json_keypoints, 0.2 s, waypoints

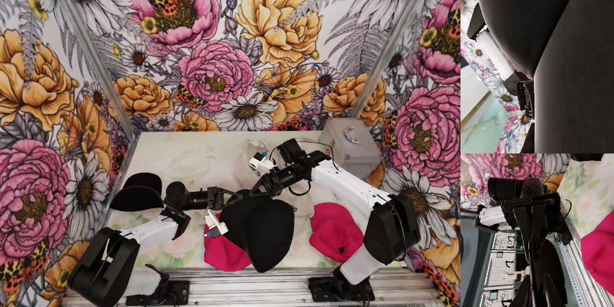R 222 -11 254, -36 91 -21, 27 -12 -96, 16. L 213 34 251, 1 -100 9, 41 -8 -91, 5. Camera -133 58 866, 65 0 -76, -2 -100 -1
{"right": {"points": [265.2, -119.7, 279.3, 217.4, -8.4, 270.9, 227.1, -12.7, 236.4]}, "left": {"points": [212.1, 153.5, 239.4, 218.3, 33.0, 239.3, 207.9, 35.1, 262.1]}}

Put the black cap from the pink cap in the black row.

{"right": {"points": [266.6, -119.4, 279.6, 221.3, -9.2, 262.0, 226.9, -11.8, 243.0]}, "left": {"points": [211.6, 153.4, 238.6, 216.7, 33.1, 240.7, 208.5, 34.8, 258.9]}}
